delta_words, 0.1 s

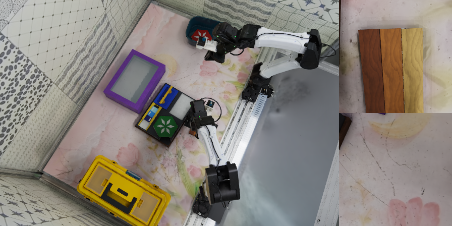R 180 1030 611, -53 85 6, 18 4 98, 5. L 146 1108 299, 12 96 25, 90 0 -44, 87. Camera 1189, 0 95 31, 100 0 0

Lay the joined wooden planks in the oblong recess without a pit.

R right 19 up 8 away 41 cw 17 tipright 8 close 1 L left 7 down 7 near 18 tipnear 4 ccw 2 tipleft 2 open 1
